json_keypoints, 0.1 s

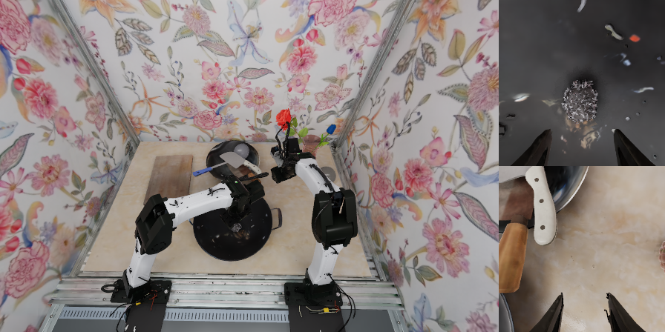R 442 -202 122, 40 22 -89, 46 -89 -2, 47. L 246 -17 83, 10 8 -99, 66 -75 0, 60. Camera -124 -72 875, 64 0 -77, 1 -100 1
{"right": {"points": [393.9, -228.8, 229.1, 426.6, -172.3, 123.0, 457.0, -231.7, 121.8]}, "left": {"points": [234.3, -26.5, 201.6, 272.8, -46.6, 82.8, 220.0, 13.5, 82.4]}}

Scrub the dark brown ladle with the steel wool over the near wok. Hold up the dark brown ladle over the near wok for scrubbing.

{"right": {"points": [374.1, -258.1, 222.3, 416.1, -205.8, 117.3, 438.7, -268.9, 116.3]}, "left": {"points": [234.3, -26.2, 201.6, 272.9, -46.7, 82.8, 220.1, 13.8, 82.3]}}
